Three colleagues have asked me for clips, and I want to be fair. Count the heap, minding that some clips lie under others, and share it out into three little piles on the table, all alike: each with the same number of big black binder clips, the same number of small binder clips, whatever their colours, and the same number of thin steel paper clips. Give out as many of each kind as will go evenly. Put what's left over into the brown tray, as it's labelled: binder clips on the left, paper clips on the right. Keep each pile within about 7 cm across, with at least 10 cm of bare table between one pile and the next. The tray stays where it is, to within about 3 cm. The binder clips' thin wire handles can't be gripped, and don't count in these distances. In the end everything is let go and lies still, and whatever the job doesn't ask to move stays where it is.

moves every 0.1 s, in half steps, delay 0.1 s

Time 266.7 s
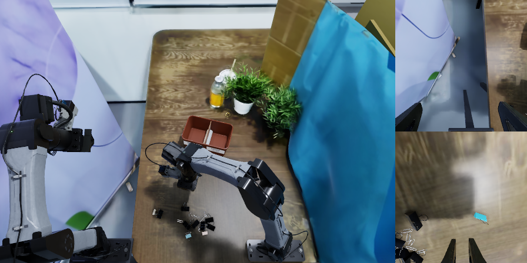C557 R494728335498600502532498595017 L405666351503587549600497501092

R488478449493616512528
R488478449493614514513
R490480451493614514500
R490484451493616512500
R490486451493616512500
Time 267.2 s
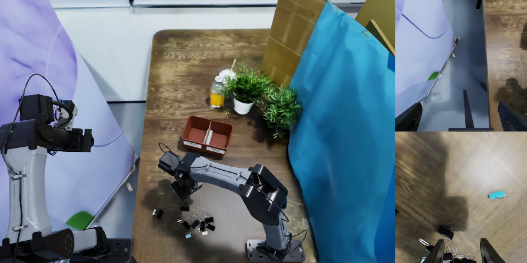C557 R492728327496600502584502554044 L405666351503587549600497501092

R490494451494604510500
R494498452494594510500
R496506460496564508500
R498510468498540506500
R499500478500522506500
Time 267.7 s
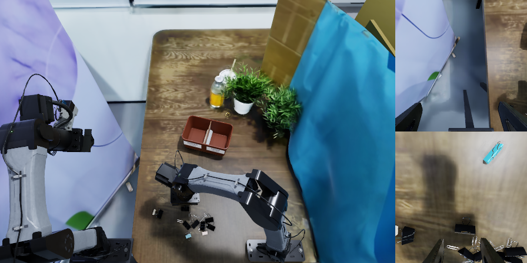C557 R490731320494600502600506503044 L405666351503587549600497501092

R503492484500512504500
R505488488500506504500
R502486490
R500486490
R500484490
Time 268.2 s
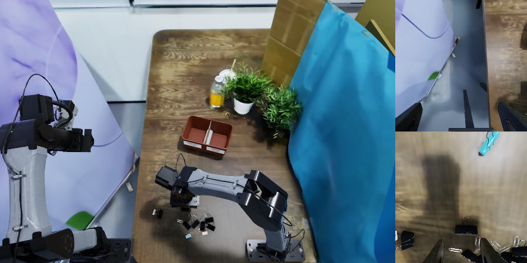C557 R490733319494600502600506496044 L405666351503587549600497501092

R500486492
R498488494
R500496498
R500500498
hold
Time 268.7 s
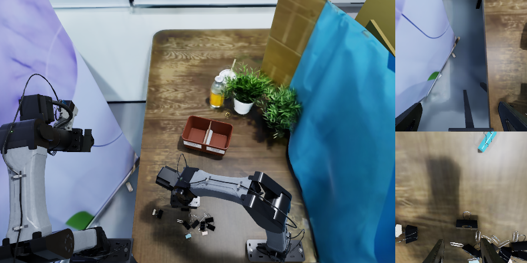C557 R490731318492600502600508496044 L405666351503587549600497501092

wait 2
R498516496496500498500
R496534490492498496500
R501546488490498492500
R511556489489498485500
R514558491489500483500
R514550493493500486500
R510536494494500490500
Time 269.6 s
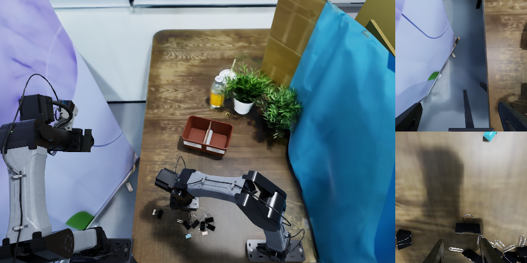C557 R489735317494600499600506496044 L405666351503587549600497501092

R508530496496500492500
R508528498496500492500
R508528496496500492500
R508528496496500492500
R508528496496500492500
R508522498496500494500
R504512498
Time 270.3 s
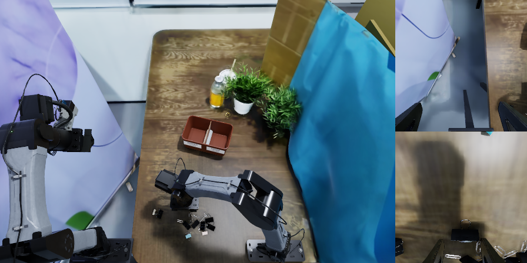C557 R490738316497600497600503496044 L405666351503587549600497501092

R502504500
hold
hold
R500502500500500498460
R500502502500500500460
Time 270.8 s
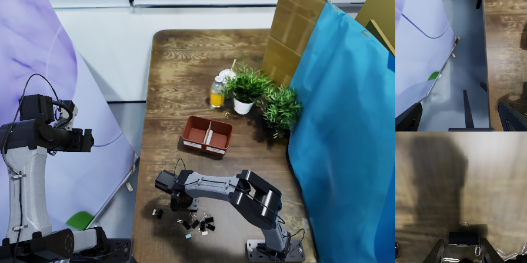C557 R491739316498600497600502496037 L405666351503587549600497501092

R500500502500500500470
R500500502500500500470
R500500502500500500470
R494478504504500506490
R488454507505500512490
R484442509507500516490
R482432509509500520490
R484438509509500518490
R488450505507500514490
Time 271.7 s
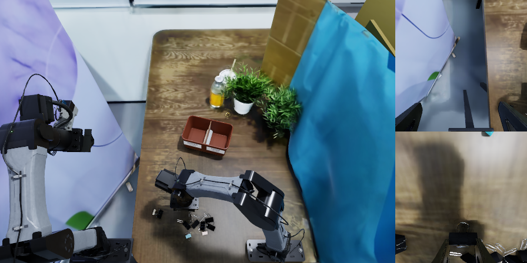C557 R490736317494600498600506496031 L405666351503587549600497501092

R492464504506500510490
R492470506504500508490
R494470506504500508490
R492468506504500508490
R492470504504500508490
R494478502504500506490
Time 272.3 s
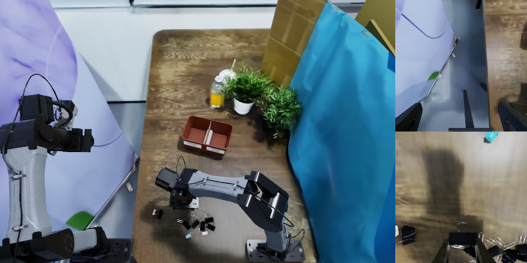C557 R489732317491600500600509496031 L405666351503587549600497501092

R498490502
hold
hold
hold
R509498520500474496490
R518496543502450494490
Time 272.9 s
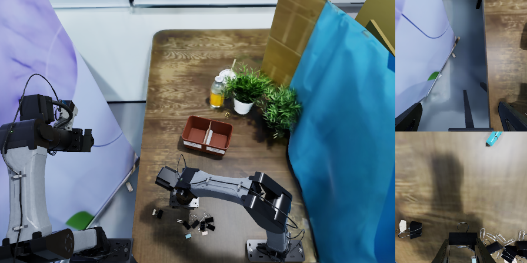C557 R489730317489599501599511497031 L405666351503587549600497501092

R523494567504422492490
R522498583504404492490
R526510585505392488490
R530520584503386486490
R530532582503390486490
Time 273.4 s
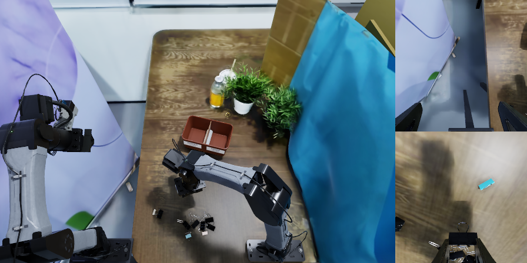C557 R495727330494600499591506541031 L405666351503587549600497501092

R528540581505396486490
R521558557503426488490
R514572535500454490490
R505560518500474494490
R510546504496486492490
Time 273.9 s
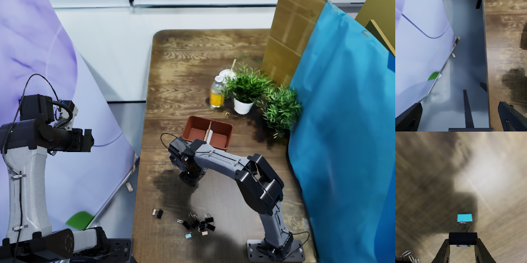C557 R498733341498600500563501578031 L405666351503587549600497501092

R516536499494492492490
R516536499494496492490
R516534499494498492490
R516536499494500492490
R512530497496500492514
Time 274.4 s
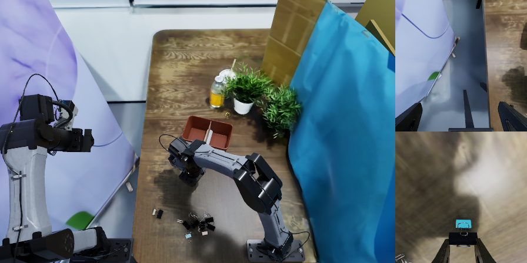C557 R498735342499600500559501581031 L405666351503587549600497501092

R508518498498500496510
R502506500500500498508
hold
hold
hold
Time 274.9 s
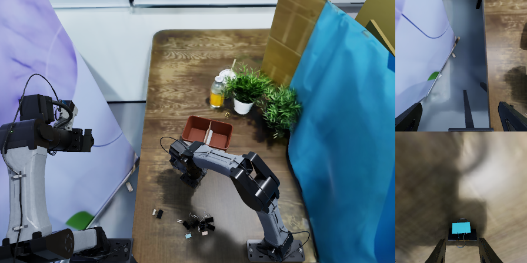C557 R500738342501600499559500581041 L405666351503587549600497501092

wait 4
R494470506506500506500
R488442509511500515500
R486420491509510514500
R483400471507518514500
R480410421505534514487
R468432378503546514487
R470458342499556514494
R472474336497566514500
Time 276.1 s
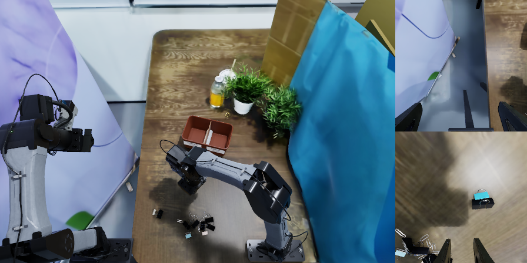C557 R497727329498600501569500573028 L405666351503587549600497501092

R478482341495572514500
R477484347493574514500
R480494375493564514500
R485504401493556514500
R493512440496540510500
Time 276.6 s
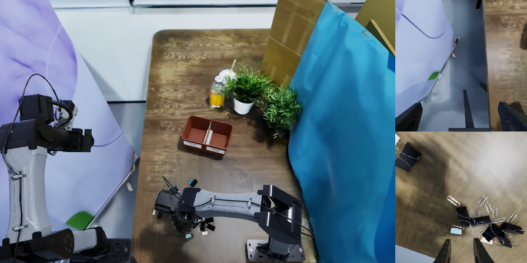C557 R492728298494600501588505547028 L405666351503587549600497501092

R498514464498526508500
R497502482498516508500
R499494488500508506500
R496488492500504506500
R496488492
